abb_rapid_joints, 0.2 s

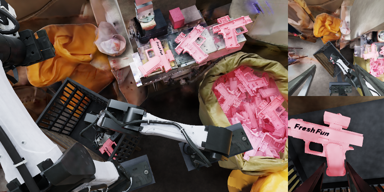R joints 57 185 122 -23 -9 -66, 233 233 -387, -10 16 -98, 84 54 0, 47. L joints 13 94 118 -87 7 12, 344 231 272, 47 0 -88, -1 -100 0, 92. Camera -10 0 694, 34 1 -94, -30 -94 -12
T_ROB_R: MoveAbsJ [56.6,185.2,122.0,-22.7,-9.4,-66.3], vmax, fine, tool0;
T_ROB_R: g_MoveTo 47.3;
T_ROB_L: MoveAbsJ [13.3,94.0,118.2,-87.1,7.0,12.4], vmax, fine, tool0;
T_ROB_L: g_MoveTo 91.8;

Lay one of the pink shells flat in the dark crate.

T_ROB_R: MoveAbsJ [56.7,185.7,124.0,-23.4,-9.3,-65.0], vmax, fine, tool0;
T_ROB_R: g_MoveTo 32.8;
